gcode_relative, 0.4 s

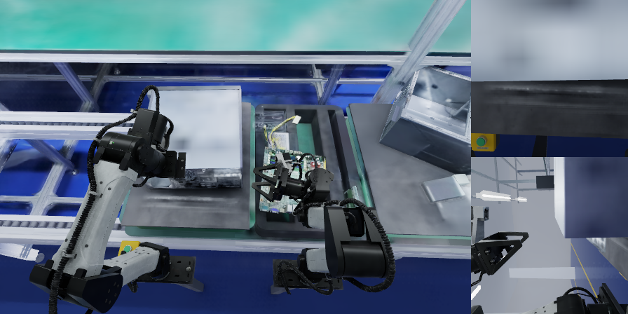R 244 -65 171, 24 97 0, -2 0 -100, 93. L 233 198 245, 35 2 -93, 3 -100 -1, 94. Camera -98 -25 858, 52 3 -85, 4 -100 -2

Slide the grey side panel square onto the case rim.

M2
